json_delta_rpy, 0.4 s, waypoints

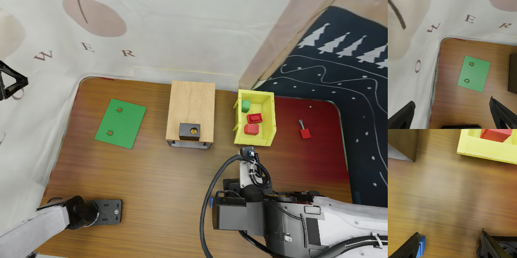R 75 -147 85, 36 -2 -93, 4 -100 4, 73. L 271 350 316, 48 0 -88, -1 -100 0, 92. Camera 85 -3 609, 27 -3 -96, -4 -100 2

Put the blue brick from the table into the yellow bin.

{"right": {"position": {"x": -60.9, "y": 52.3, "z": -3.8}, "rotation": {"roll": 1.7, "pitch": 2.9, "yaw": -3.2}}, "left": {"position": {"x": 0.0, "y": 0.0, "z": 0.1}}}
